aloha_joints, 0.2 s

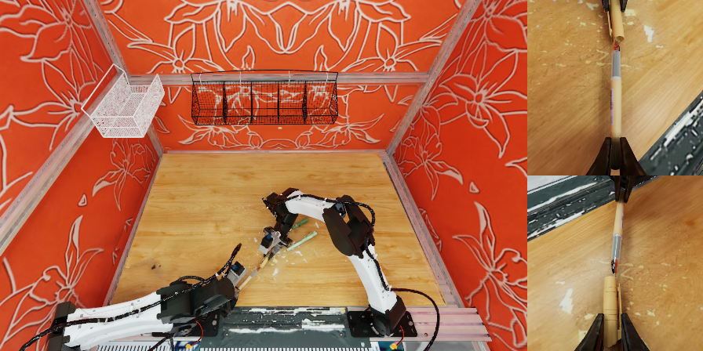R joints 41 134 98 -70 -49 -110, 208 47 24, -63 45 -63, 59 81 -1, 16. L joints -74 26 13 -43 -14 -30, 86 153 35, 38 -46 -80, -66 -74 11, 9. Camera -131 54 877, 64 1 -77, 0 -100 -1
[-1.294, 0.454, 0.229, -0.749, -0.239, -0.518, 0.09, 0.713, 2.344, 1.712, -1.215, -0.850, -1.917, 0.17]

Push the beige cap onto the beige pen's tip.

[-1.293, 0.450, 0.234, -0.725, -0.245, -0.510, 0.00, 0.729, 2.345, 1.721, -1.220, -0.875, -1.927, 0.00]
